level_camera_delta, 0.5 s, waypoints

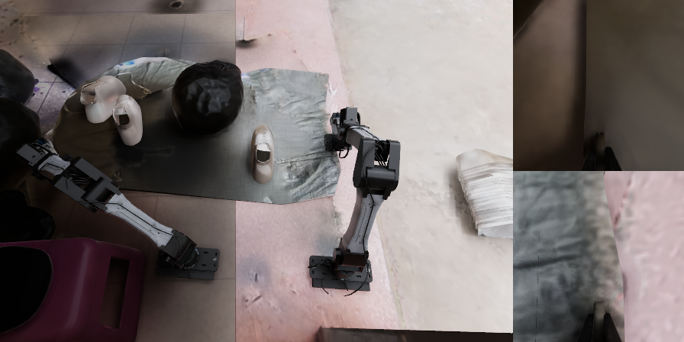R 333 929 650, -2 91 42, 100 0 4, 9. L -715 925 537, -34 77 53, 83 -2 56, 9. Camera 978, 2 87 49, 100 -2 0

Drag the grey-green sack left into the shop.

R479476572513494499491 L460477505503490510491
